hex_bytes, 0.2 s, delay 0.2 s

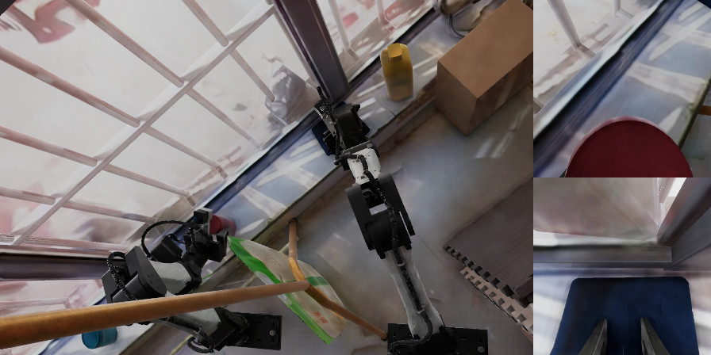R -208 1404 389, -41 76 49, 77 0 64, 31. L -525 1357 120, 20 72 67, 97 -5 -24, 54. Camera 1429, -27 95 18, 96 28 0

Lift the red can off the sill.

8107B17FA8128077F8AE484B7E079A8228187FEA33
